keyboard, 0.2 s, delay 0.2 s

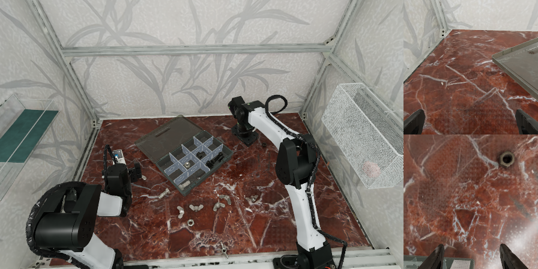R 190 730 621, 16 95 28, 65 11 -75, 57. L -330 735 489, -32 35 88, 95 7 31, 93. Camera 816, 0 74 67, 100 0 0

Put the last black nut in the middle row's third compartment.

R> d25 f9 w6 k1 q1 l1
